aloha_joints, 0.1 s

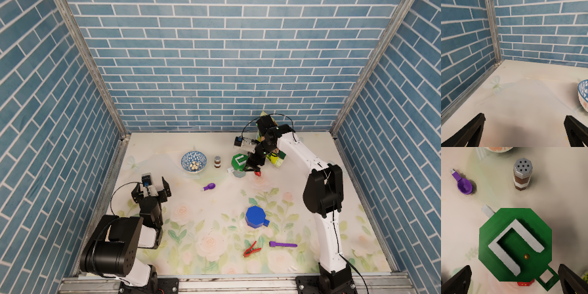R joints 20 132 122 -63 -22 -50, 463 -66 114, 13 45 -88, 96 -29 -1, 91. L joints -4 89 11 70 -20 -2, 357 334 121, 95 27 -14, 27 -96 -2, 91. Camera -112 71 916, 63 -2 -77, -2 -100 1
[-0.076, 1.554, 0.188, 1.215, -0.348, -0.037, 1.00, 0.355, 2.299, 2.127, -1.092, -0.376, -0.871, 1.00]

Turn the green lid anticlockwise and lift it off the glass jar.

[-0.076, 1.554, 0.188, 1.215, -0.348, -0.037, 1.00, 0.371, 2.337, 2.222, -1.132, -0.380, -0.819, 1.00]
